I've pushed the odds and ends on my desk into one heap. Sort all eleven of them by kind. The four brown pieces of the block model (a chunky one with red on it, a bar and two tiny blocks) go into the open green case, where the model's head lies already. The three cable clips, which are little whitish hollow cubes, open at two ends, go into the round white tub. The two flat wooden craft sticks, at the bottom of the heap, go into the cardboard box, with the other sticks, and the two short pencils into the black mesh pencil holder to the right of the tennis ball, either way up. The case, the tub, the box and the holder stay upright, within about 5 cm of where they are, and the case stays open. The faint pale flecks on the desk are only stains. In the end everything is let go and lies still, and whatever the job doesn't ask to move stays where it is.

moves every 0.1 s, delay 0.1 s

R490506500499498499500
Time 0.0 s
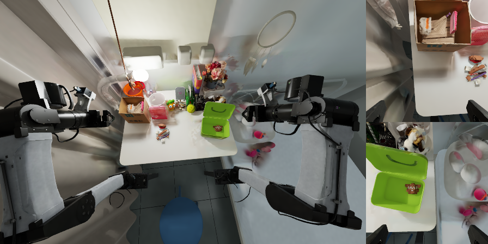C565 R587607314496589546600501506095 L412607307499588547600498504094

R479511499497496499500
R468517498496494499500
R463518497496495498500
R466517497497497498500
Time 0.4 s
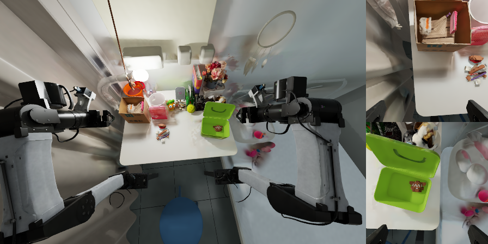C565 R580611314494591542599500513095 L412607307499588547600498504094

R466517497497497498500
R467517497498498498500
R464518497497497498500
R476512499
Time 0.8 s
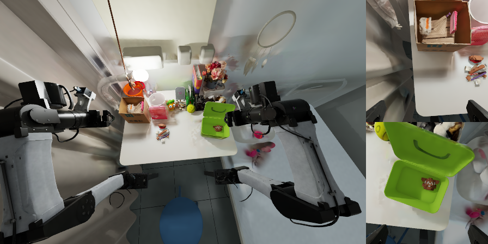C565 R567618313493593537598499522095 L412607307499588547600498504094

R477513500498500498500
R474517501497499498500
R464523499495497497500
R474518500496498498500
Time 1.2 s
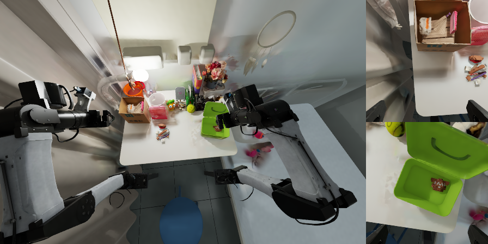C565 R557622312493594534596498527095 L412607307499588547600498504094

R475517500496499498500
R473517499496498498500
R464521498495496497500
R473518498496497498500
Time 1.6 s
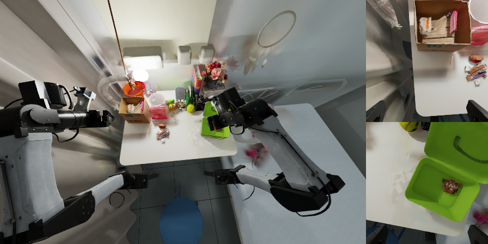C565 R547627312493595530595497532095 L412607307499588547600498504094

R475517499496498498500
R473517499497498498500
R464521497495496497500
R472516499496497498500
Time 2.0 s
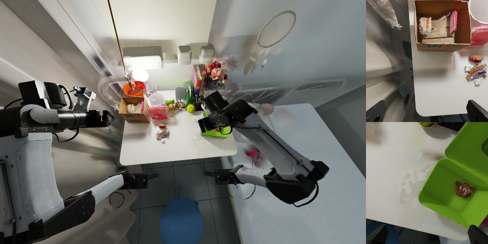C565 R538633311493597525593497538095 L412607307499588547600498504094

R473514500497498498500
R470510501498497499500
R461513500498495499500
R470511500498496499500
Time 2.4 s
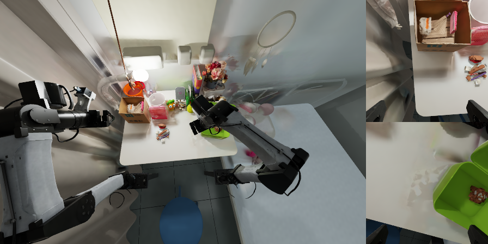C565 R528640311495598520590496543095 L412607307499588547600498504094

R471513499497497499500
R469512499497496499500
R461515499496495499500
R470513497496496499500
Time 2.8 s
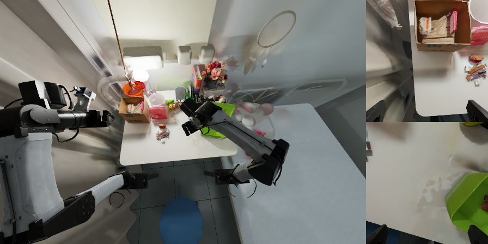C565 R518645311496598517588496548095 L412607307499588547600498504094

R471514496495496499500
R469513496495496499500
R461516496494494498500
R471514493494495498500
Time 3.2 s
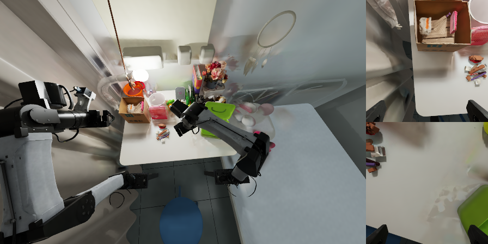C565 R508650312495599514585496553095 L412607307499588547600498504094

R474516491493495497500
R474516491493495496500
R465518492493494496500
R475517490494495496500
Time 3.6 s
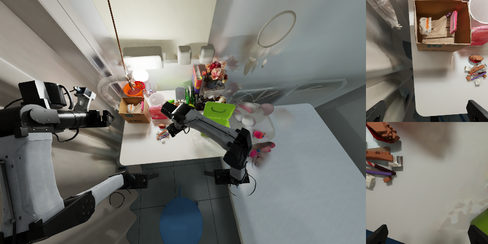C565 R497655312495599511582498558095 L412607307499588547600498504094

R480517487493495495500
R484513488493496495500
R480511492494496496500
R483514490493495495500
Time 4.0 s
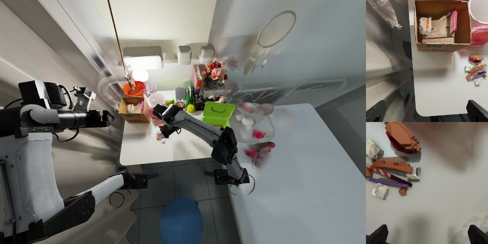C565 R487659312496600508579499562095 L412607307499588547600498504094

R491513487493496495500
R494510488493496495500
R497508488494496495500
R496507490495496496500
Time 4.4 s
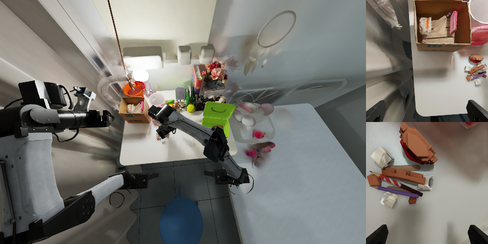C565 R482663311497600505577499564095 L412607307499588547600498504094

R497508488495496495500
R497509488495496495500
R497508489495497495500
R499508489495497495500
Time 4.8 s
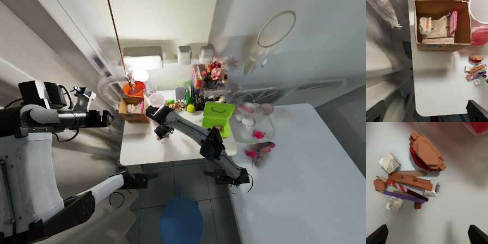C565 R479664311497600504576500565095 L412607307499588547600498504094

R502507489495497495500
R505505489495498495500
R506504489495498496500
R505504490496498496500
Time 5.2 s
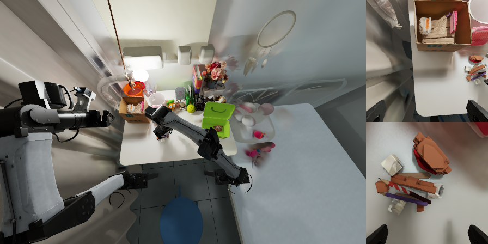C565 R478665311498600503575500566095 L412607307499588547600498504094

R504504490496498496500
R505504491496498496500
R504504492497498497500
R503503493498498497500
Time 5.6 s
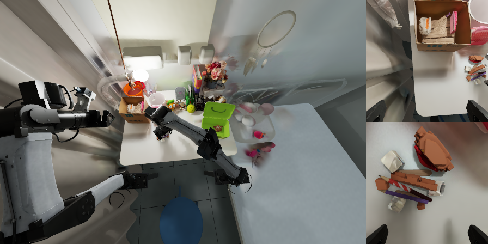C565 R478665310499600501575500566095 L412608307499588547600498504094

R502502496
R502502498
hold
hold
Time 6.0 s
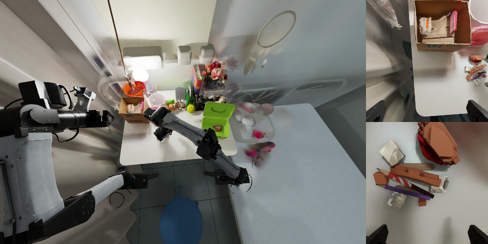C565 R479666308502600499574499567095 L412608307499588547600498504094

R499499502
R499499502
hold
hold
hold
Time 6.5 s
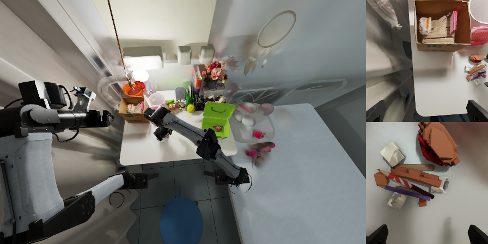C565 R479666308501600499574499568095 L412608307499588547600498504094

hold
R500502499503500503460
R500505498506500506460
R499506497510499511460
R490493501517498519472
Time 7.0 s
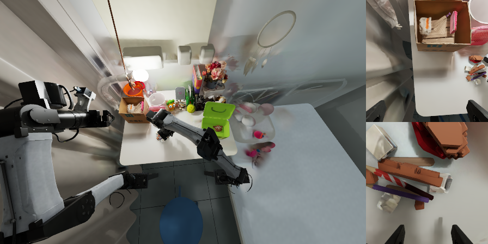C565 R482672306505600497574498568051 L412608307499588547600498504094

R481485506522497525480
R476485510525497527494
R475495512522497524500
R477503513519498520500
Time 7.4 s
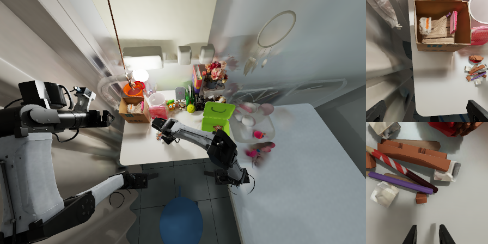C565 R484675302492599509572499570028 L412608307499588547600498504094

R479504514514499515500
R482500513511500512500
R483495512509500511500
R488498509507500508500
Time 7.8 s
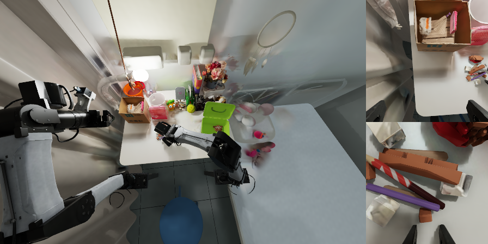C565 R482680304483597517571500571028 L412608307499588547600498504094

R492498506506500506500
R495498504505500504500
R497498503504500503500
R498498502503500502500
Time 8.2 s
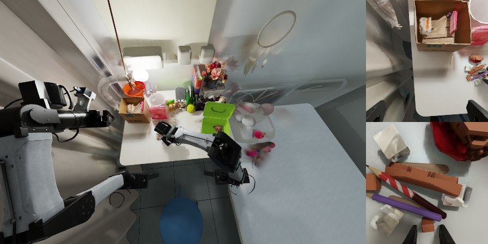C565 R479680305479596520571501571028 L412608307499588547600498504094

R499498502503500502500 L504505501499496499500
R499498502503500502500 L508511501498493499500
R499498501503500502500 L513518502497487498500
R500498501 L516521503497483497500
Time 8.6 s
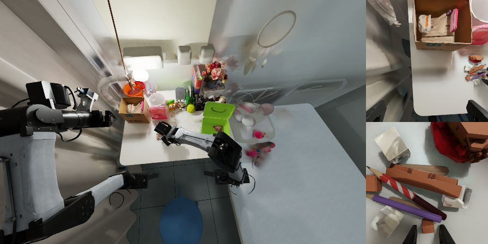C565 R479680305478595521571501571028 L414611307499590544600497507094

R500498501501500501473 L516521503498478497500
R500499501501500500473 L515521504499475497500
R501499501500500500489 L515522504499473497500
R501499501500500500490 L515522505499472497500
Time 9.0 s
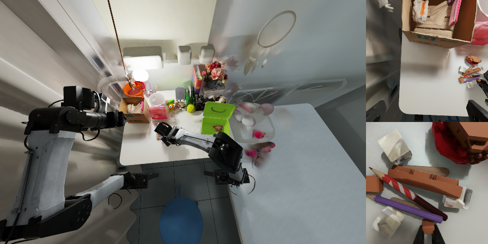C565 R479680305477595523570500571011 L421620308497593538598495521094

R501488501500500500490 L514522505499472498500
R501478501500501500490 L514523506498472498500
R508465501499499499490 L512525506497473498500
R513453502498497499490 L511524505497474498500
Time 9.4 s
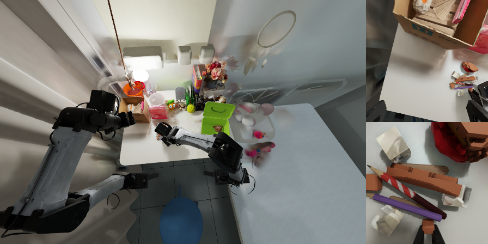C565 R480679305478595522570500571011 L429627309492594533591493541094

R512451503499497501490 L507518504498479499500
R521456503497495500490 L506515503499481499500
R531467501495492498490 L505515502499483500500
R540473499493490497490 L507517501497483500500
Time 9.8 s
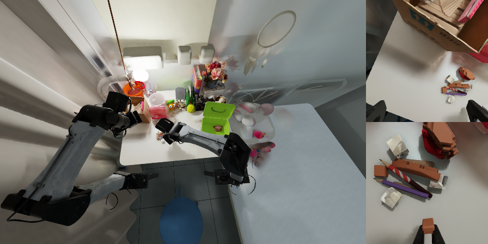C565 R484668306479595521568499574011 L433633310490595529582491557094

R533480497493491497490 L504514500497487501500
R534481494492490497490 L504514501497487501500
R535482493492489497490 L504514500498487501500
R541480492491488496490 L506516500497486501500
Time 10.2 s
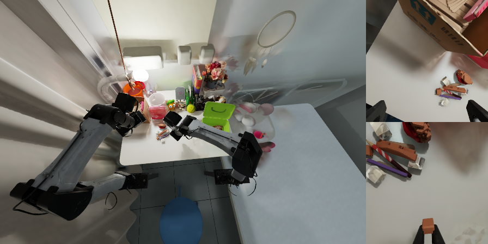C565 R495662308482597517563499578011 L436637311489596526574491566094

R534482493492490498490 L504514499497488501500
R535482493492490498490 L503514499497488501500
R537485491492489497490 L504514499497488501500
R543485491491487497490 L506517498496487501500
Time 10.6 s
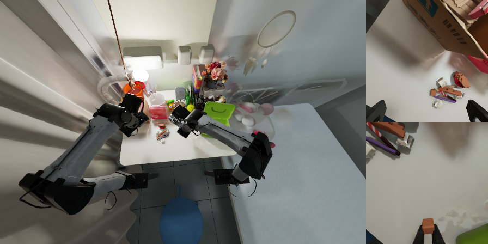C565 R506658309484598511556500583011 L439641312488597523567491573094

R535486491492490497490 L504514498496489501500
R535487492492490498490 L503514498496489501500
R537488491492489498490 L504514498496488501500
R543488491491488498490 L507516497496488501500
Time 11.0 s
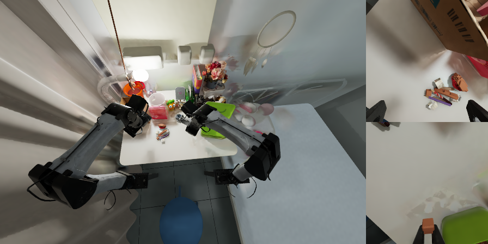C565 R518655310488599505549502587011 L442645313488597520560491580094

R535489491492490498490 L505514497496490501500
R535491491492489498490 L505513497496489501500
R536493490491488498490 L505514496496489501500
R543493491491488498490 L508517496495488500500
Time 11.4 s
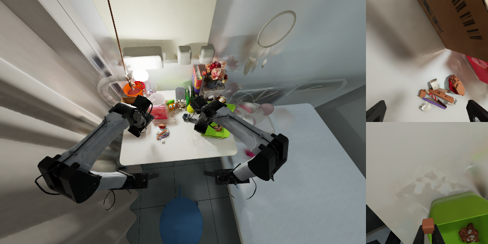C565 R529653311492600500541504591011 L445649314487598517552492585094

R536492491492491499490 L506513496495490500500
R535494490492490499490 L505513496495490500500
R536495491492489499490 L506513496495490500500
R543497492492489498490 L509514496495489499500
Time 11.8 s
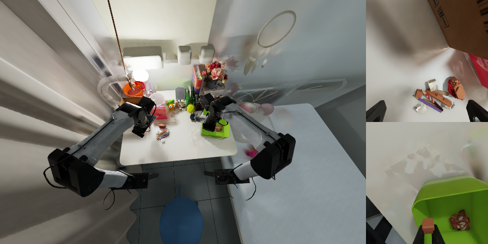C565 R541653312495600495534507594011 L447653314487598514544494589094

R535497491493491499490 L507511497496491499500
R535497491493490498490 L507510497496491499500
R535496491493490498490 L508510497496490499500
R537496492493490498490 L509511497496490500500
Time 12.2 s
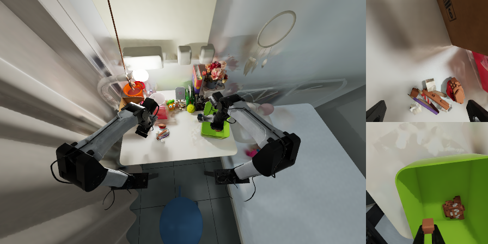C565 R554653313499600490526510596011 L450657314488599510536495593094

R531496491493492499490 L507509497496492500500
R525497490493492499490 L507508498497492500500
R520497490493493499490 L507507499497492499500
R518498490493494499491 L507508499496492500500
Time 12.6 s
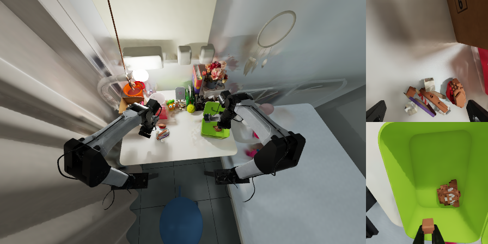C565 R563653314502599489521511597011 L452660314488599508530496595094

R517498491493496500490 L507507498496492500500
R511498490493497500490 L505503498497494500500
R505498490493498501490 L504503497497494500500
R501498490494499501491 L504504497497494500500
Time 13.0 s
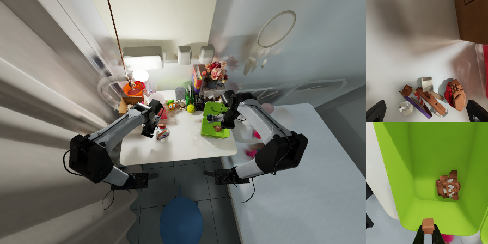C565 R568653314504599488518511598011 L454663315489599506524497597094

R500498491494500501491 L505505497497494500500
R500498491494500501491 L505506497496494500500
R500498491494501501491 L505506497496494500500
R499498493495501502491 L504505497496495500500
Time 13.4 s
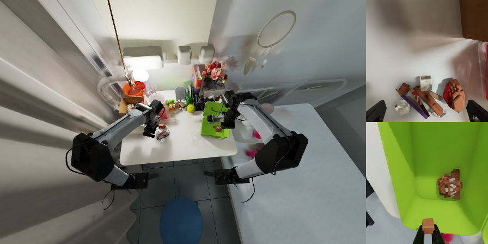C565 R568653313504599486517513598011 L456665315490599505520497598094

R498499496497501502491 L503503497497496501500
R498499498 L502500497497498501500
R498499499 L501499497497498501500
L500499496497499501500
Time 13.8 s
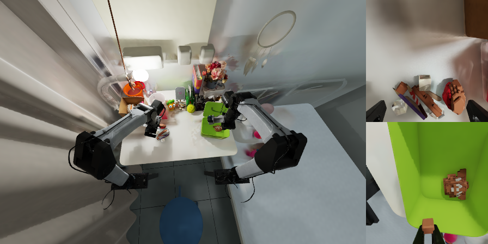C565 R568653312504598482517517597011 L457666315491600504517498599094

L499500495497499502500
L499500495497499502500
L499500495497499502500
L498500495497499502500
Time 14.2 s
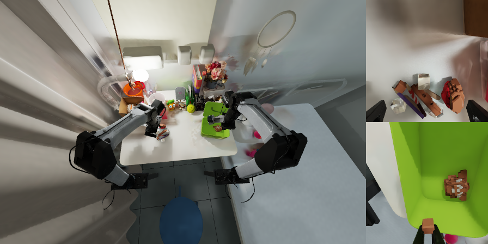C565 R568653311503598482517517597011 L457666315491600504516498599094

L497500496497500502500
L497500497
L498500498
hold
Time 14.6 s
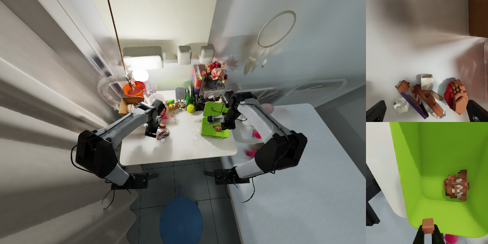C565 R568653311503598482517517597011 L457666314490599501516501599094

hold
hold
hold
R501509497501500501491 L499507502500501496460
R502519493501500503491 L499514503499501492460
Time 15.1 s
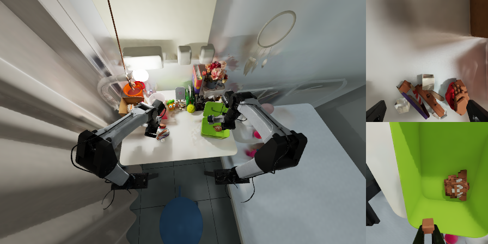C565 R568653311502598482517517597011 L457666314489599500516501599085

R502533493501499503491 L500522503499501491460
R500540496502498503491 L500527503499501491478
R498534503504498503491 L502524505500501492487
R497535506505498503491 L503522505501502493500
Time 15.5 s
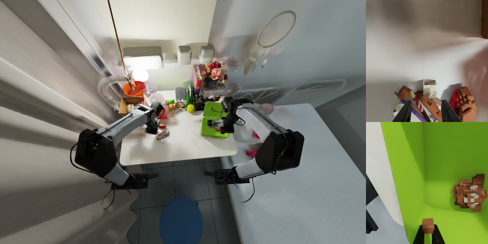C565 R569662308501598479517520596011 L456671314495600498516502599035

R497537507504498502491 L503519505501501495500
R498538505502498502491 L502517504501501496500
R498536504 L501517504501501497500
R498524504 L500513503
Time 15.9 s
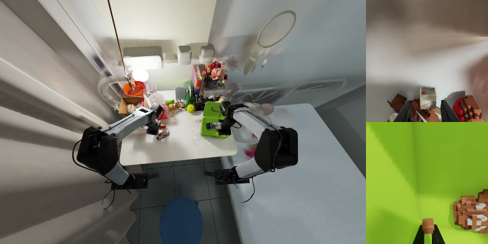C565 R569672309500598481515518597011 L457676314498600499517502599034

R498514503 L500509502
R499508501501499501515 L500506502
R499506498500499501515 L499505501
R500506496499499501513 L499505500
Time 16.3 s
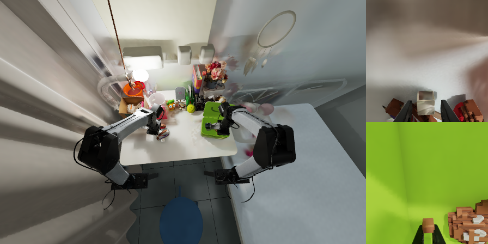C565 R568675311499599484515516598018 L457677315498600500517501598034

R500506495 L499505500
R500505496 L499504500
R499503498 L500502501
R499502499
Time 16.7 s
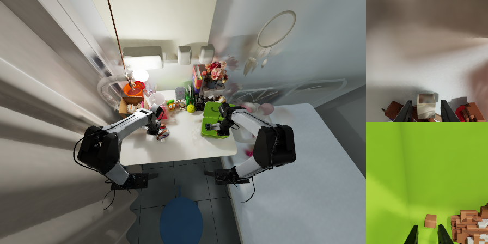C565 R568677310499599483514517598025 L457678315499600500518501598034

hold
R500490499
R500479499500501499500
R500464499 L499500499500499500466
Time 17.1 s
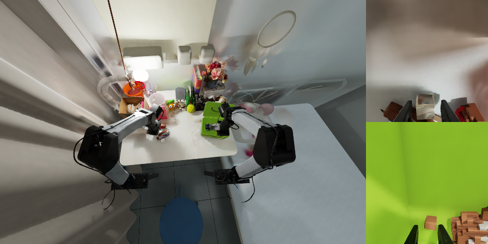C565 R568677309498598483514517598025 L457678315500600500518500598034

R500450501501502499500 L499500500500499500466
R501453501501502499500 L499500499500499500483
R499451497 L500500500500500500483
R496452492499502499500 L500500500500500500483
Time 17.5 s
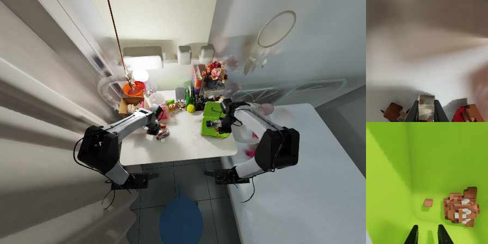C565 R568667312498599484514516598025 L457678315500600499518501598018

R497459491
R484464491502498503500 L500490500
R473470490504494506500 L500480499
R462477492506491510500 L501465500501502501490
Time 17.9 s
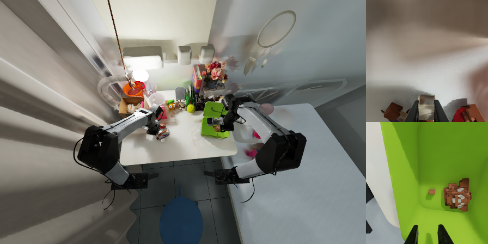C565 R566658311497599484513516598025 L457678314500600499518501598018

R458480496508490512500 L502451501503505502490
R465484498507492511500 L502450502504506502490
R462488500509491512500 L502448499506512505490
R457491500510489514500 L500449496507517509490
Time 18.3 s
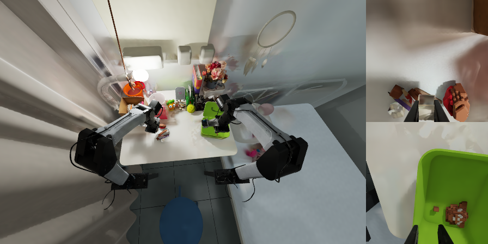C565 R555655309490599487501513599025 L457669316500600500520500598018

R466491501509492511500 L500461495506516508490
R463491502509491512500 L500458496507518509490
R460491503510490514500 L499454498508520510490
R452493501511487516500 L501450503510523512490
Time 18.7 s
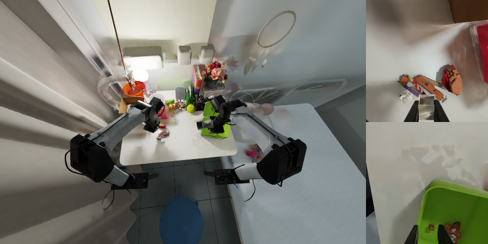C565 R545655308481598491491508599025 L458659315494600505534498594018

R448493501512486517500 L503447507512526512490
R448493503513487517500 L502452512511526512490
R448493504513487518500 L501456516511526513490
R448494504513487518500 L502462523511527513490
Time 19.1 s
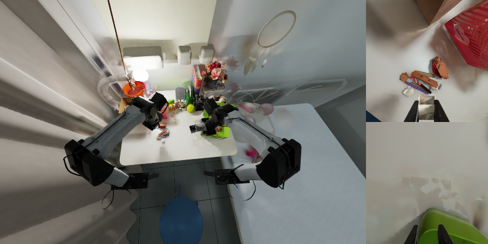C565 R531657306470595493477499597025 L461647318488598516555493583018

R447494505513487519500 L504468528510527514490
R447496505513487519500 L507476535509528515490
R447498505513487519500 L509482540509528515490
R448501505512487518500 L510485543509528514490
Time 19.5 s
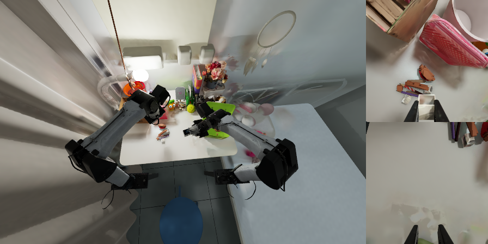C565 R518658305457590496465487593025 L463639327485595527574493567018

R449503506511488517500 L511485547510527513490
R460500506509491514500 L509485539509521510490
R462499506509491514500 L509486541510520509490
R461498505509491514500 L506486544510520509490
